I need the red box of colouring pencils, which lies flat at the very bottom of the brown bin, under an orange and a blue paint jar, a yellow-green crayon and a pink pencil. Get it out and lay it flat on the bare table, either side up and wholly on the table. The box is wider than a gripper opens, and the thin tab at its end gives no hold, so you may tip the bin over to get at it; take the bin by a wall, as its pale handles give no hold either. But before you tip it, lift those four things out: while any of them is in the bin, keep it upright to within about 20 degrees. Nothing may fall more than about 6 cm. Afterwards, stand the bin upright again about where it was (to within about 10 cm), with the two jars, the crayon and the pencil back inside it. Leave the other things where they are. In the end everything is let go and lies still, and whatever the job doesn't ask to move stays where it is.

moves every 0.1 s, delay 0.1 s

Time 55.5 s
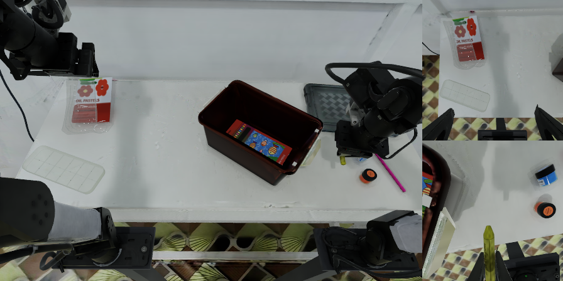C554 R585635333504598520596502473011 L431584353500588547600501498092

R540552497507507497490
R533545498504502496490
R525539496501499496490
R516528499501498496490
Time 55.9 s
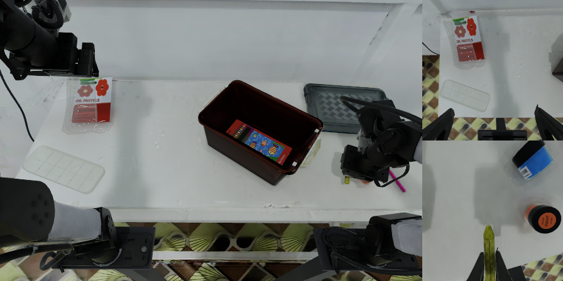C554 R596655330507598521593501464011 L431584353500588547600501498092

R511520500501498497490
R507510503502498498490
R506505504503499498490
R505500505504499498490
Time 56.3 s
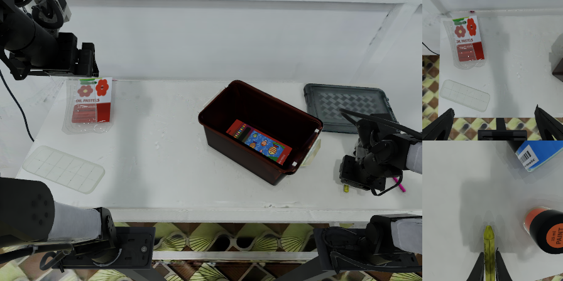C554 R597660329507598519594500465011 L431584353500588547600501498092

R505498505504500498490
R505496506504500498526
R504495507504500498526
R504495507504500498518
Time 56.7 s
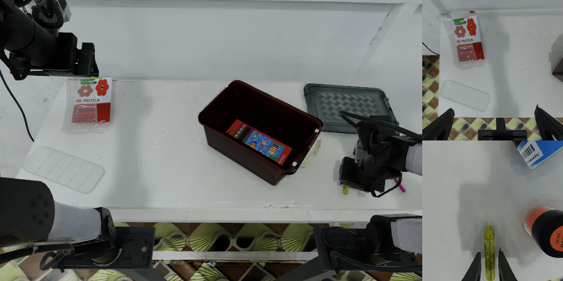C554 R597661329507598519594500466035 L431584353500588547600501498092

R504495507504500498500
R504496506504500498500
R504496505503500498500
R504497503
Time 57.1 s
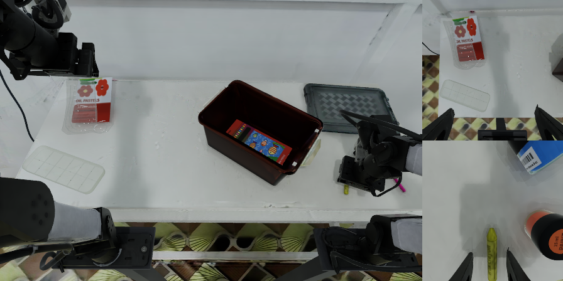C554 R597660330507597522594500466036 L431584353500588547600501498092

R503498501
R502498501
hold
hold
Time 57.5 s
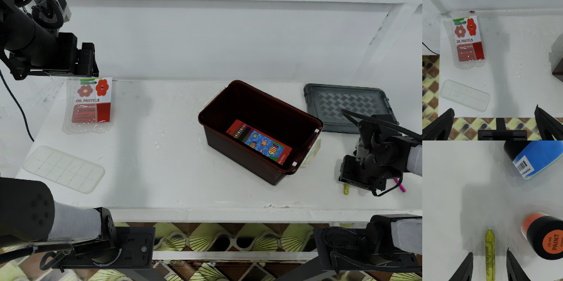C554 R598660330509597523594500466036 L431584353500588547600501498092

hold
hold
R496479512505500501500
R493457524511499502500
R484442529508493505500
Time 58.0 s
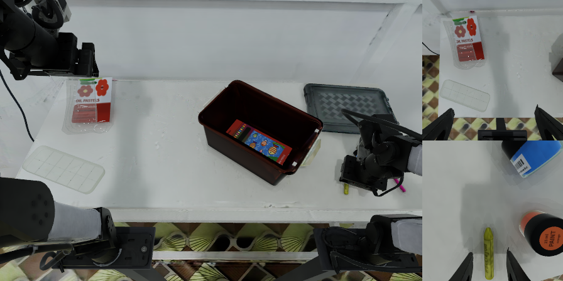C554 R598656331509597524594500466036 L431584353500588547600501498092

R476440525503487507500
R467440522499476509508
R461438524499467510508
R457436529501461511511
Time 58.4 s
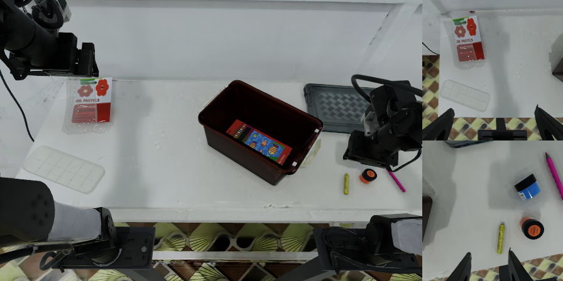C554 R592635339500597525598505481043 L431584353500588547600501498092

R454438531502456512507
R447451534503454513510
R441461538505452513507
R435477543507452513509
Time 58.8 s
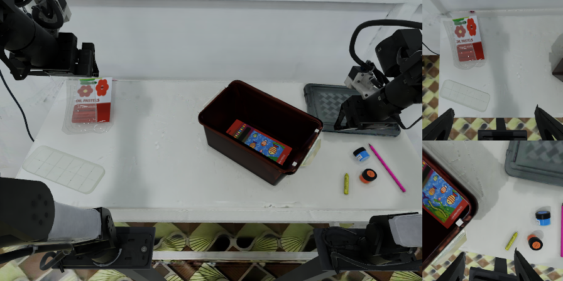C554 R578617353479595522595515529057 L431584353500588547600501498092

R432488547510453514506
R433499550512457513500
R435504549512461512500
R443506541511469509500
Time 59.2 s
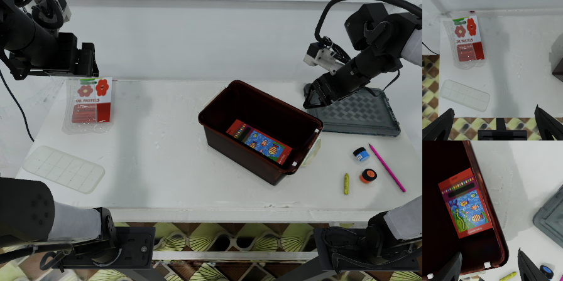C554 R560618371462590521574516565061 L431584353500588547600501498092

R450506536510476508500
R462504524506483506500
R470502517504488505500
R478506507500492504500
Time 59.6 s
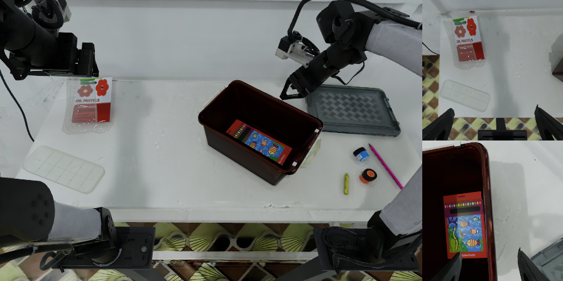C554 R552621379456588521563513577061 L431584353500588547600501498092

R483509502498494504500
R486507499497495504500
R486504499498496504500
R487502499498497504500
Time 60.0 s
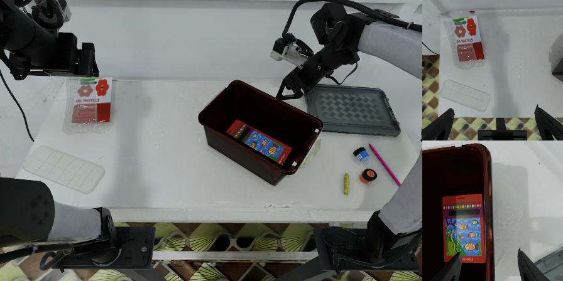C554 R551623380456588519561514578061 L431584353500588547600501498092

R487502499498497504500
R487502499498497504500
R487502499498497504500
R490501499499498503500
R493498500
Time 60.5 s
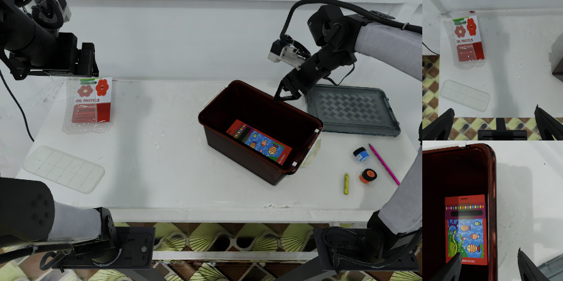C554 R548624379453587517559517579061 L431584353500588547600501498092

R497497501
R498497501
R500498501
hold
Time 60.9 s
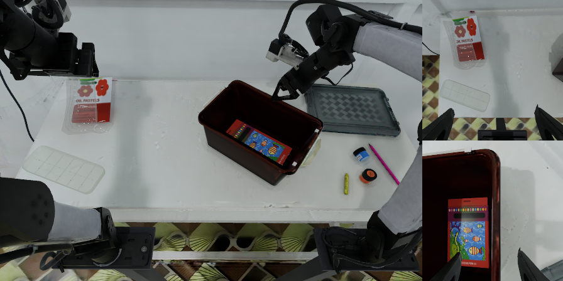C554 R548623379452586517558517579061 L431584353500588547600501498092

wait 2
R501513499499500499500
R502525498
R500536496
R499543491495500498500
